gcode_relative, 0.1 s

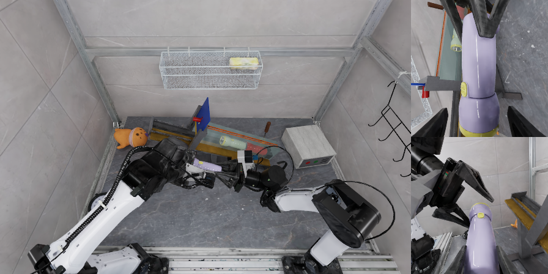R 256 30 269, 15 96 23, 98 -12 -14, 35. L 263 122 295, 61 -34 -72, -67 27 -69, 73. Camera -114 72 896, 63 0 -77, -1 -100 0

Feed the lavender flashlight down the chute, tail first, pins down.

T1 G91 G1 X0.0 Y0.0 Z0.0 A0.0 B0.0 C0.0 S0.0
T2 G91 G1 X0.2 Y-0.4 Z-0.2 A0.2 B0.1 C0.1 S71.8
